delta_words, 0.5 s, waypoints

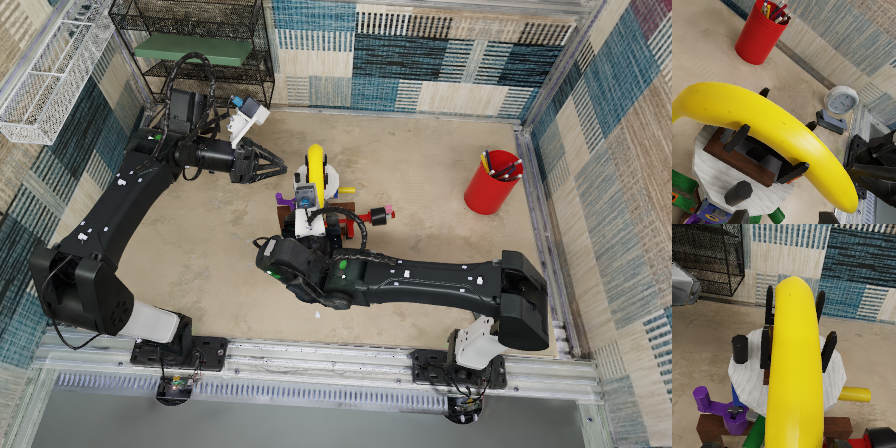R -31 669 411, -4 26 97, 100 -8 6, 49. L -98 633 486, 93 37 9, 29 -53 -79, 31. Camera 946, 2 87 49, 100 -2 0

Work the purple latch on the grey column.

R right 9 up 18 near 20 tipaway 1 cw 1 tipleft 1 open 1 L left 1 tipaway 0 close 1
